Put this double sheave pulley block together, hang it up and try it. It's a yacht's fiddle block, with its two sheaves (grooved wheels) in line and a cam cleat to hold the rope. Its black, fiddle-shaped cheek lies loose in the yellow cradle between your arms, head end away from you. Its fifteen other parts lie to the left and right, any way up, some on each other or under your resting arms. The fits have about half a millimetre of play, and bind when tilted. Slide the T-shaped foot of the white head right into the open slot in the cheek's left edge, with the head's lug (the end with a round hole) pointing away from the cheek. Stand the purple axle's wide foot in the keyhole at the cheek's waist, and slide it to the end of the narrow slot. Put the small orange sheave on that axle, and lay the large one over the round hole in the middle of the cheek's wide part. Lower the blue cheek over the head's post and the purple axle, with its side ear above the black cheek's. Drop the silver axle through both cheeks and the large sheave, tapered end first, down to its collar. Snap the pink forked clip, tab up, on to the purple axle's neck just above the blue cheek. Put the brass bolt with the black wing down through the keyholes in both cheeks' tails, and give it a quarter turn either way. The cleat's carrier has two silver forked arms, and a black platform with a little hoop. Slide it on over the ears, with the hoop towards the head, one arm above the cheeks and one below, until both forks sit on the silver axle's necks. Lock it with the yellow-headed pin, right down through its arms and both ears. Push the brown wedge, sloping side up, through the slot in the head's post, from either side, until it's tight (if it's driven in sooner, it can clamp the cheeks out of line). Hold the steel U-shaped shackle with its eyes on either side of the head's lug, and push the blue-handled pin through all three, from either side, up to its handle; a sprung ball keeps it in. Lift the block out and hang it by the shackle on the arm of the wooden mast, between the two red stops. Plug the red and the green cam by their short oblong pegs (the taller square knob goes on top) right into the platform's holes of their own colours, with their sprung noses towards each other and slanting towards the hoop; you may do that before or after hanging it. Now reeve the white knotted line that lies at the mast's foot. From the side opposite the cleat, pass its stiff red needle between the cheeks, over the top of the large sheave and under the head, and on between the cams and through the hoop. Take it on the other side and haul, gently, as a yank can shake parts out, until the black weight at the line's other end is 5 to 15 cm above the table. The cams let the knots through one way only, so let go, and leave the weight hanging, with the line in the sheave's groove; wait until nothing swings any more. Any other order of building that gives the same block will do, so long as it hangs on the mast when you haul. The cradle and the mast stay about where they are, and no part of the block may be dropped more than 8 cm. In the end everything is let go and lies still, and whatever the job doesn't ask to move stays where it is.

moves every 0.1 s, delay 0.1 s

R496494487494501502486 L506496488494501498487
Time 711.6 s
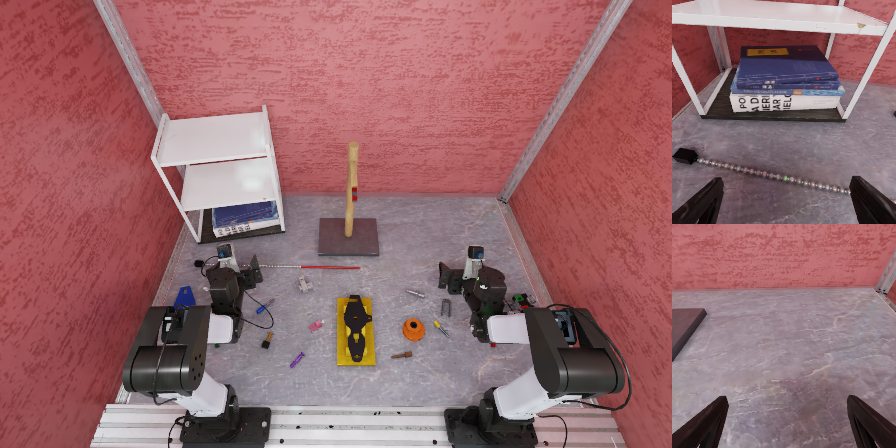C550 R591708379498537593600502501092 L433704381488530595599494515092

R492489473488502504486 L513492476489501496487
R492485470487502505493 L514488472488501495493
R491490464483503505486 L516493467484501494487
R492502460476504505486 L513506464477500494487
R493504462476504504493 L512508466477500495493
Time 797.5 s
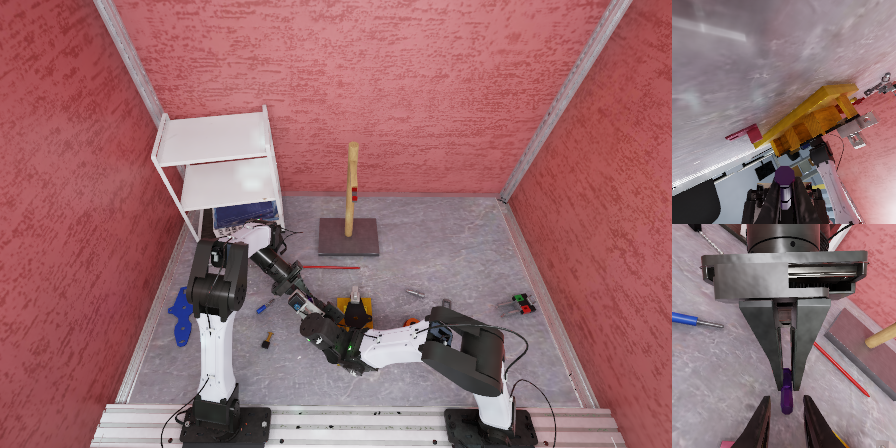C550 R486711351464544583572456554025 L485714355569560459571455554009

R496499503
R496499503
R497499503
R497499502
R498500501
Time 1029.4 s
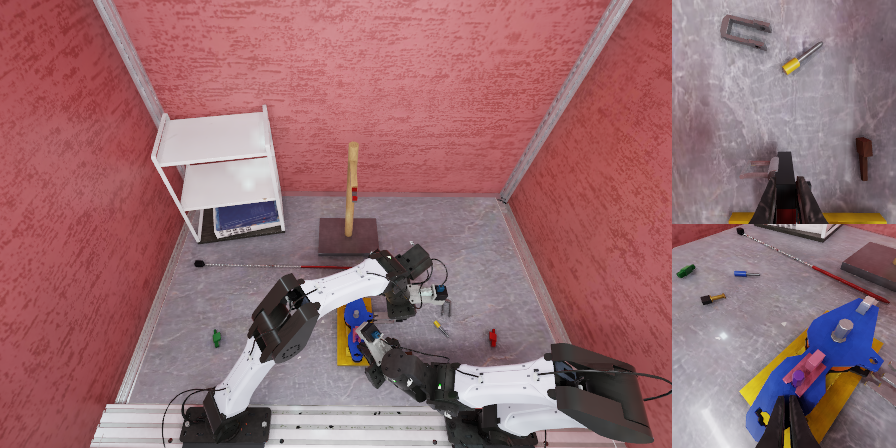C550 R517712321441553561572500569004 L550712343536593501498502400014

R504507499499500497500
R504507499499500497500
R504507499499500497500
R504507498499500497500
R504507498499500497500 L497500501
R504507499499500497500 L495500503
R504507499499500497500 L495500503
R504507499499500497500 L495499502500500500490
R504507499499500497500 L494499502
R504507498499500497500 L495499502
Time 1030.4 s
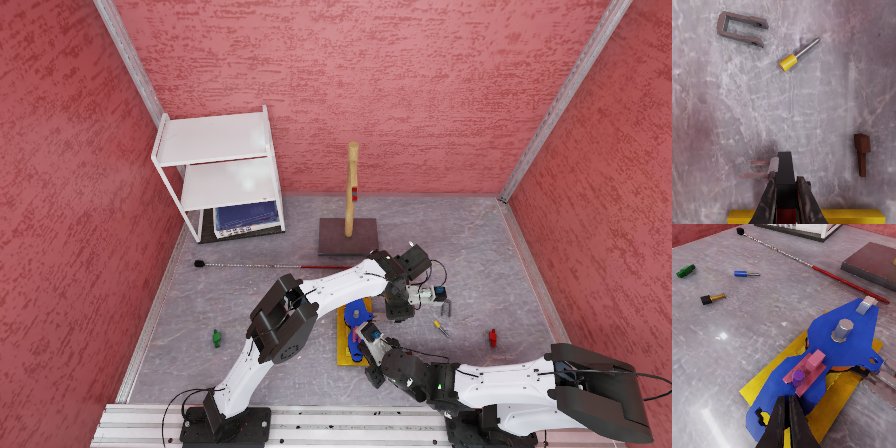C550 R517712321441553561572500569004 L549712342535594501497502400014

R504507499499500497500 L495499502
R504507499499500497500 L498499503
R504507499499500497500 L498498504
R504507498499500497500 L499498504
R504507499499500497500 L498499504
R504507499499500497500 L499499503
R504507499499500497500 L500499502
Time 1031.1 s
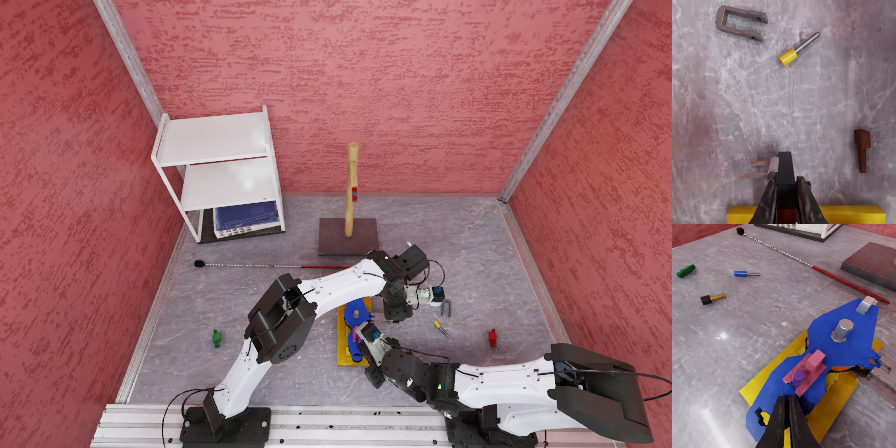C550 R517712321441553561572500569004 L548712342535594501497502400014

R504507499499500497500
R504507499499500497500
R504507498499500497500
R504507498499500497500
R504507499499500497500
R504507499499500497500
R504507499499500497500
R504507499499500497500
R504507499499500497500
R504507499499500497500 L497499500
R504507499499500497500 L494499500
R504507499499500497500 L491499500501500500490
R504507499499500497500 L489499500
R504507498499500497500 L489499500
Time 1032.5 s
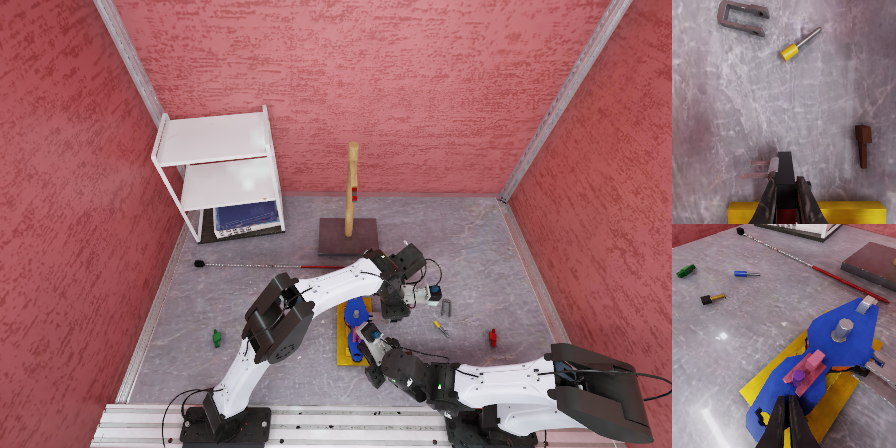C550 R517712321441553561572500569004 L546712343535594500497501400014

R504507499499500497500 L489500501502501500490
R504507499499500497500 L492500502
R504507499499500497500 L494500502
R504507499499500497500 L496500502
R504507498499500497500 L496500502501500501490
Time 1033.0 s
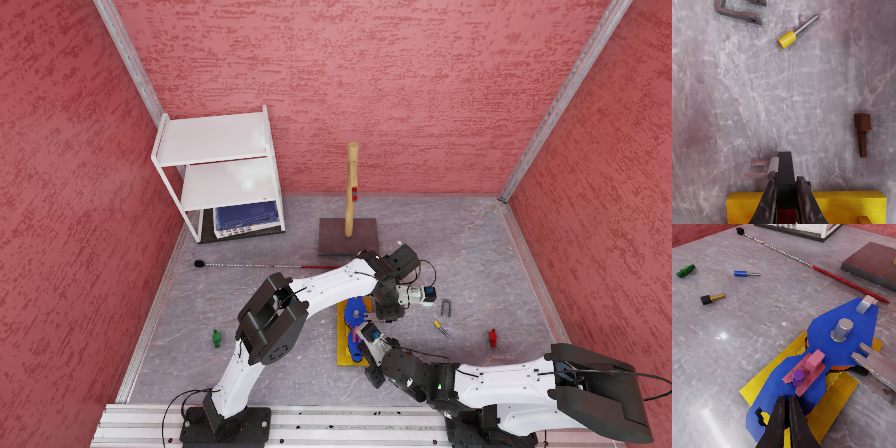C550 R517712321441553561572500569004 L543712342535594500496502400014

R504507499499500497500 L495501502
R504507499499500497500 L495501502
R504507498499500497500 L494502502501499502490
R504507498499500497500 L493502501
R504507499499500497500 L492502501
R504507499499500497500 L493502501
R504507498499500497500 L494501502
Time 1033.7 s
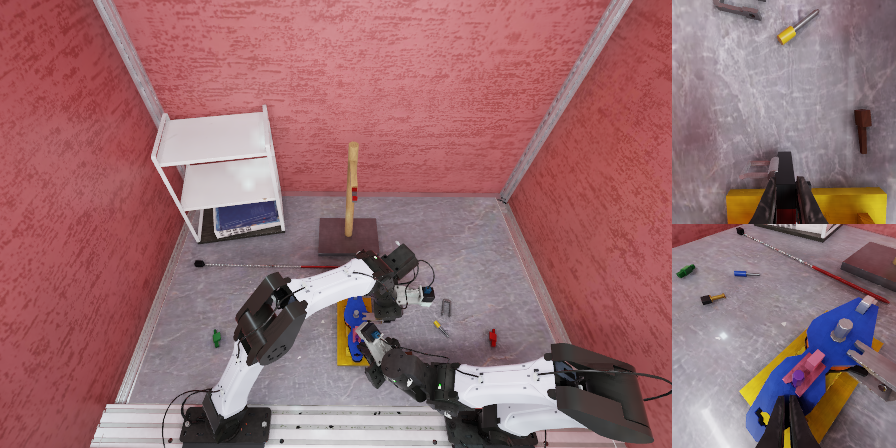C550 R517712321441553561572500569004 L542712342535594500497502400014

R504507498499500497500 L495501502
R504507499499500497500 L495501502
R504507499499500497500 L495500502
R504507498499500497500 L496500502
R504507498499500497500 L496500502
R504507499499500497500 L497500502
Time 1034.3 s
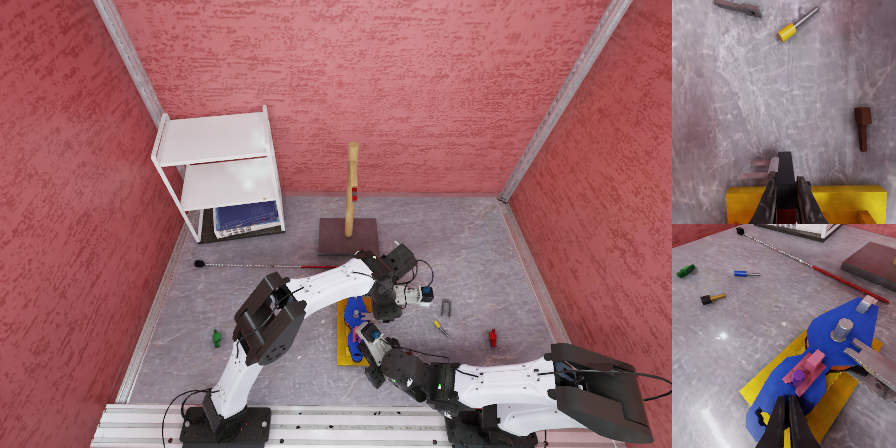C550 R517712321441553561572500569004 L541712342535594500497502400014

R504507499499500497500 L497500501
R504507499499500497500 L498499501
R504507499499500497500
R504507498499500497500
R504507498499500497500
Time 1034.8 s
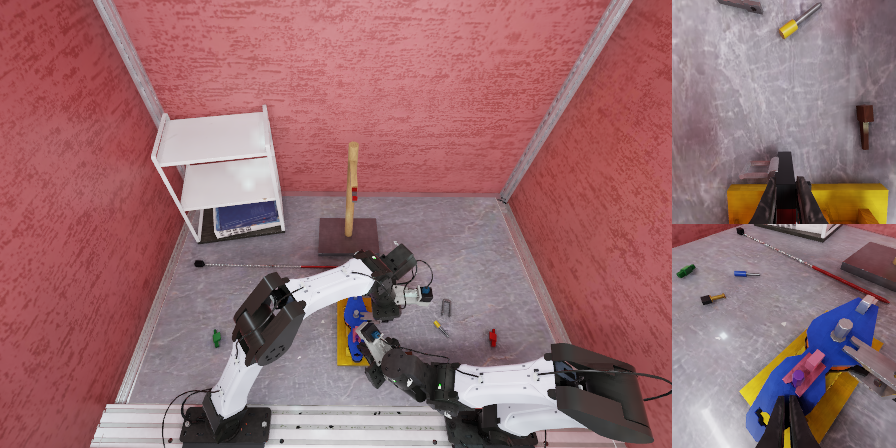C550 R517712321441553561572500569004 L541712343534594501497503400014

R504507499499500497500
R504507499499500497500
R504507498499500497500
R504507499499500497500
R504507499499500497500
R504507499499500497500
R504507499499500497500
R504507498499500497500
R504507498499500497500 L500499501
R504507499499500497500
R505507499499500497500 L499499502499500499490
R504507498499500497500 L499499502
R504507498499500497500 L499499502
R504507499499500497500 L499499500
R504507499499500497500 L499500499
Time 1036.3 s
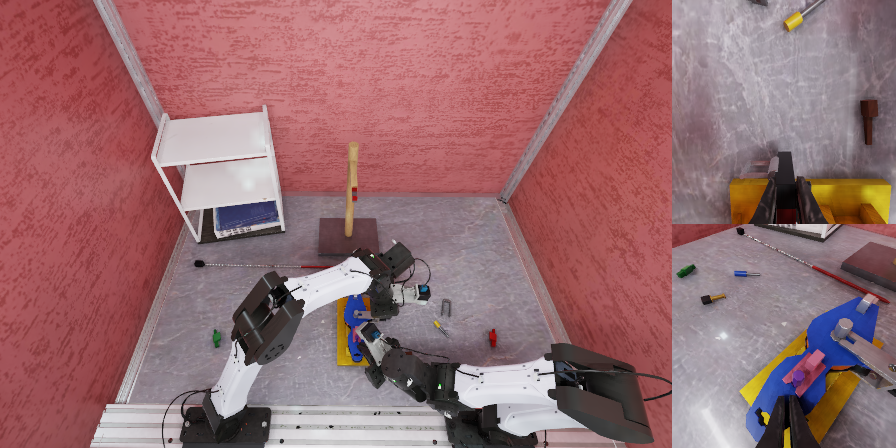C550 R517712321441553561572501569004 L539712344533594501498502400014

R504507499499500497500 L499501498
R504507499499500497500 L498502498499501500490
R505507499499500497500 L497504498
R504507499499500497500 L497504498
R504507499499500497500 L496505498498500501490
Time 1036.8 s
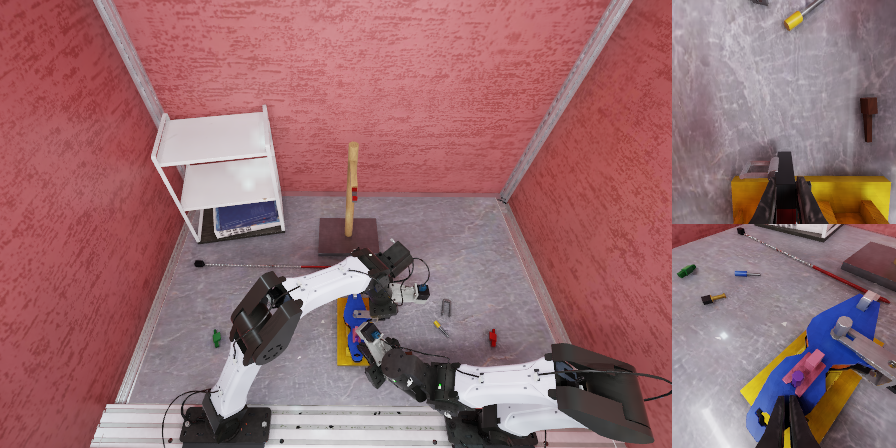C550 R517712321441553561572501569004 L538712344533594502498503400014

R505507499499500497500 L496505497
R504507499499500497500 L497505497
R504507499499500497500 L497505496
R504507499499500497500 L497506496
R505508499499500497500 L497506496
R504507499499500497500 L497506497
R504507499499500497500 L498506497
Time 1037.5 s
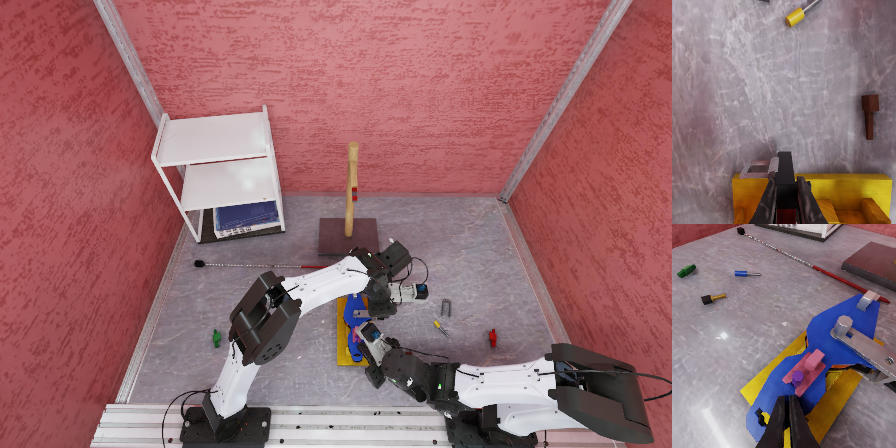C550 R517712321441553561572501569004 L538712344533594502498502400014

R504507499499500497500 L499506497
R504507499499500497500 L499505497
R504507499499500497500 L501504498
R504507498499500497500 L501503498
R504507498499500497500 L501502498
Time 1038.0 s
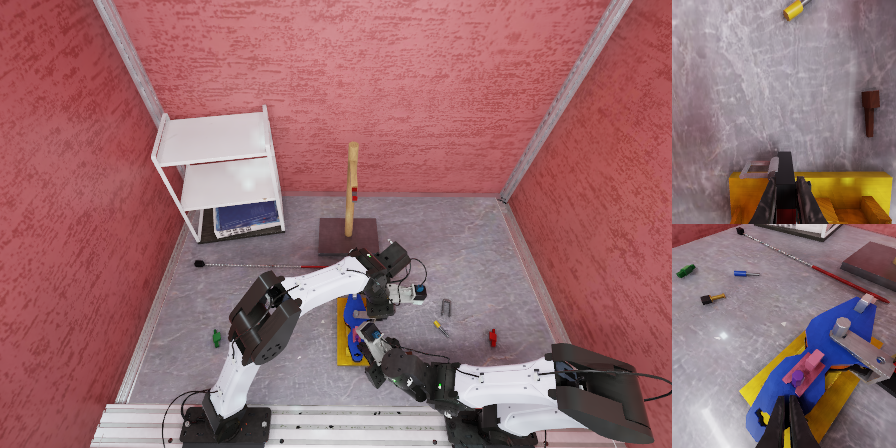C550 R517712321441553561572501569004 L537713344533595500498501400014

R504507498499500497500 L501502498
R504507499499500497500 L502502499
R504507499499500497500 L501502499
R504507498499500497500 L501502499
R504507498499500497500 L501502499
R504507498499500497500 L501501499
R504507499499500497500 L501502499
R504507499499500497500 L501502499
R504507498499500497500 L501501499
R504507498499500497500 L500501499
R504507498499500497500 L498502499
R504507499499500497500 L496502499
R504507499499500497500 L495501499
R504507498499500497500 L493501500
R504507498499500497500 L491502500
R504507498499500497500 L490502500
R504507499499500497500 L489502500
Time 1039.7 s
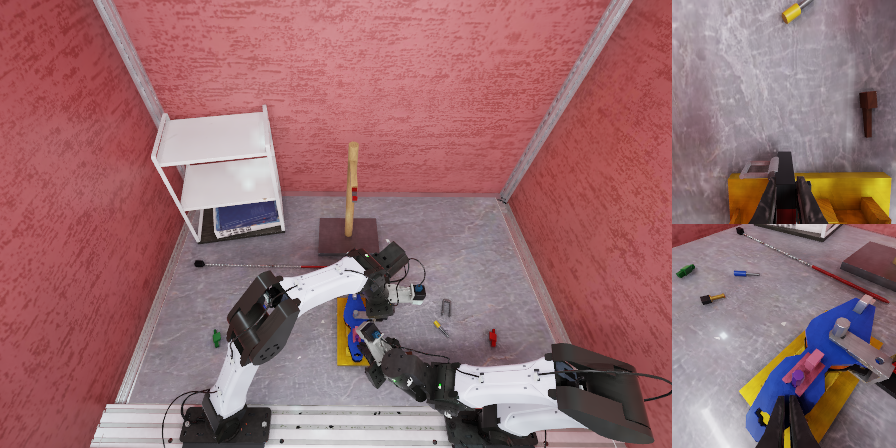C550 R517712321441553561572501569004 L537712344535594500497501400014

R504507499499500497500 L489503500
R504507499499500497500 L490503501500499503490
R504507498499500497500 L490503501500498503490
R504507498499500497500 L490504501500498504490
R504507498499500497500 L490503501500498504490
R504507499499500497500 L490503501500499504490
R504507499499500497500 L490503501500499504490
R504507499499500497500 L490503501500499504490
R504507498499500497500 L490503501500499503490
R504507498499500497500 L491503500500499503490
